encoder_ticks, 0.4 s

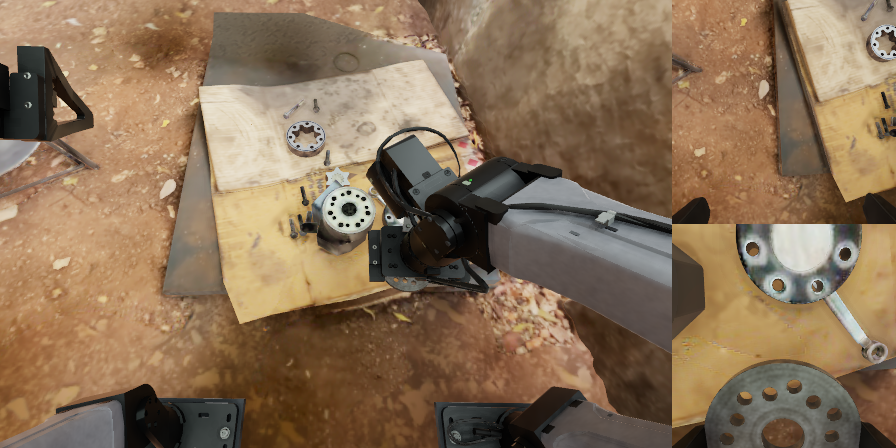R joints 34 83 51 -48 6 34, 225 -101 70, 17 1 -98, 0 -100 -1, 84. L joints 13 76 99 -84 7 11, 274 285 321, 48 0 -88, 1 -100 0, 92. Camera 56 0 547, 44 2 -90, 1 -100 -1
2432,2991,2627,1496,2114,2433,84,2195,2910,3170,1094,2126,2172,92

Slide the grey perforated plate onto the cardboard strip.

2435,3001,2571,1624,2105,2435,69,2195,2910,3170,1094,2126,2172,92
